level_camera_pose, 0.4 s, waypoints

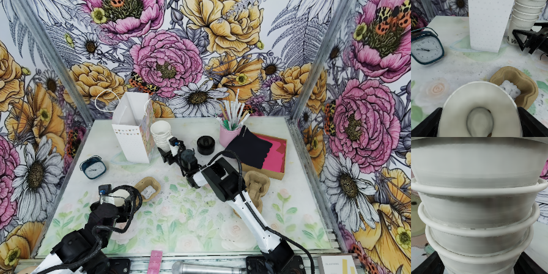R -192 831 650, -68 -4 73, 73 0 68, 76. L -328 771 344, -7 47 88, 100 -1 8, 87. Camera 896, 0 77 64, 100 0 0
R452708413432496573573500568076 L418693336493547588600499508087

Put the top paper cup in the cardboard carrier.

R452708413431497573573500569074 L418693336492547588600500509094
